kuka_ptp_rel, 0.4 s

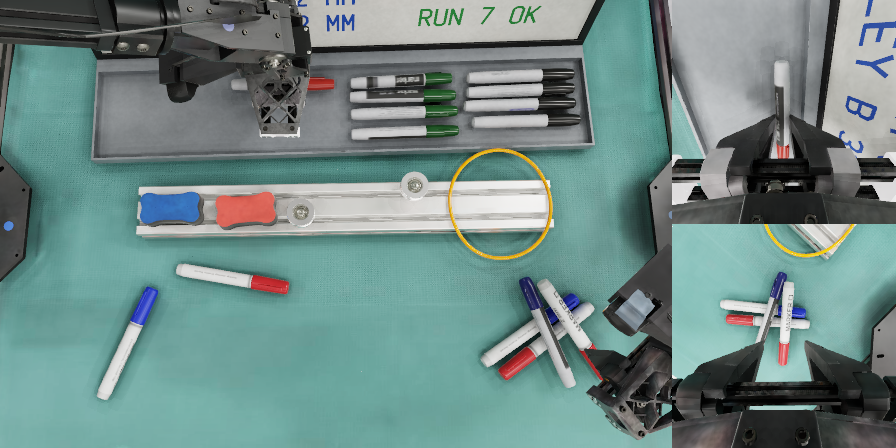R joints 50 -13 48 -19 59 109, -136 -280 97, 23 19 -95, 66 -75 1, 46. L joints 17 26 9 18 55 -174, 180 72 32, 24 7 -97, 97 1 24, 12. Camera -130 1 681, 20 0 -98, 0 -100 -1

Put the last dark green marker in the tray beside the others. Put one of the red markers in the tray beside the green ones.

R: PTP_REL {A1 2.21, A2 2.23, A3 0.33, A4 -0.59, A5 -1.07, A6 5.41}
R: GRIP(45.7)
L: PTP_REL {A1 0.05, A2 -0.95, A3 -0.37, A4 -0.16, A5 0.08, A6 -0.02}
L: GRIP(27.4)
